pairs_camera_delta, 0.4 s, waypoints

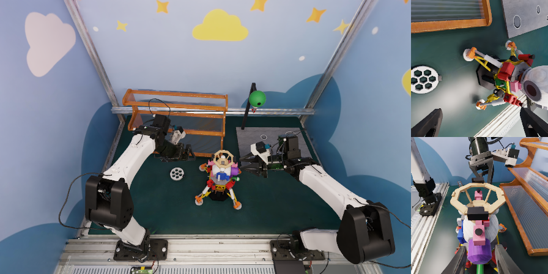R 148 106 757, -96 9 26, 11 -75 65, 33. L -89 92 819, 54 42 73, 83 -11 -54, 92. Camera 882, 2 -64 -77

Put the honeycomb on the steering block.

R: position x=+2 y=-1 z=-6 rotation rx=+0.8 ry=-0.4 rz=+0.3 grip=+1 | L: position x=-44 y=+19 z=+51 rotation rx=-18.0 ry=-29.9 rz=-20.6 grip=+1
